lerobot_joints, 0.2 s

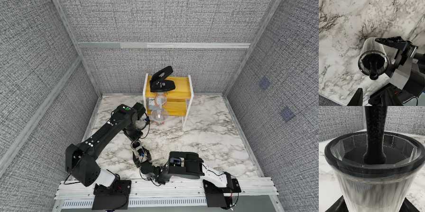R joints 82 139 62 66 51 9, 202 181 42, 86 50 -12, 51 -86 1, 61. L joints -29 84 78 -84 0 16, 212 186 186, 0 0 -100, -71 -70 0, 31. Camera -135 58 882, 65 -2 -76, -1 -100 1
{"right_j1.pos": 81.6, "right_j2.pos": 139.1, "right_j3.pos": 61.9, "right_j4.pos": 66.1, "right_j5.pos": 50.7, "right_j6.pos": 8.7, "right_grip.pos": 66, "left_j1.pos": -29.2, "left_j2.pos": 84.4, "left_j3.pos": 78.4, "left_j4.pos": -84.2, "left_j5.pos": 0.0, "left_j6.pos": 16.1, "left_grip.pos": 34}

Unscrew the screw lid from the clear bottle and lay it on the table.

{"right_j1.pos": 81.6, "right_j2.pos": 139.1, "right_j3.pos": 61.9, "right_j4.pos": 66.1, "right_j5.pos": 50.7, "right_j6.pos": 8.7, "right_grip.pos": 22, "left_j1.pos": -29.4, "left_j2.pos": 83.4, "left_j3.pos": 74.2, "left_j4.pos": -80.8, "left_j5.pos": 0.0, "left_j6.pos": 16.2, "left_grip.pos": 33}
